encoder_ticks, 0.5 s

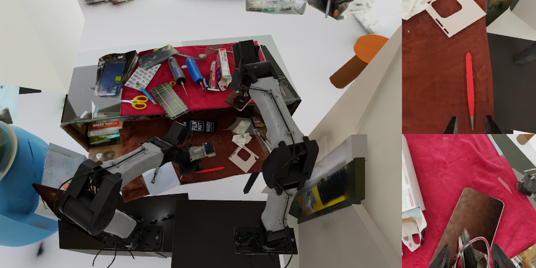R joints 14 109 114 -59 20 23, 483 -168 271, 62 -19 -76, -27 -96 2, 47. L joints -29 87 48 -26 27 43, 248 1 80, 10 -58 -81, -98 -19 1, 30. Camera -105 -11 879, 52 1 -85, 2 -100 0
2208,3289,3349,1377,2270,2306,47,1715,3039,2594,1751,2356,2538,30

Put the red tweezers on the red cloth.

2195,3387,3424,1375,2311,2372,2,1672,3116,2533,1920,2321,2466,30
